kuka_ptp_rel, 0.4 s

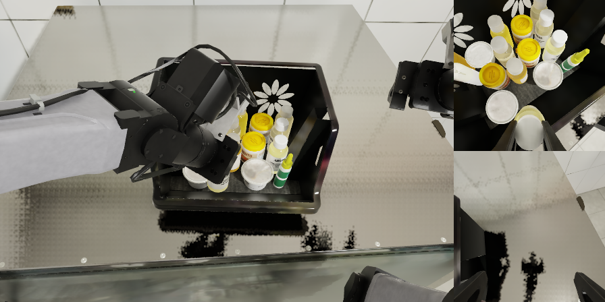R joints -33 64 64 -49 -8 -10, 274 -375 234, 62 -22 -75, -34 -94 -1, 91. L joints -50 82 58 -27 -5 -6, 262 -48 142, 46 -40 -79, -66 -75 0, 27. Camera -74 3 556, 63 -12 -76, -12 -99 5

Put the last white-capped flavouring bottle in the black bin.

R: GRIP(92.0)
L: PTP_REL {A1 0.08, A2 0.43, A3 -0.33, A4 0.84, A5 0.10, A6 0.32}
L: GRIP(0.0)
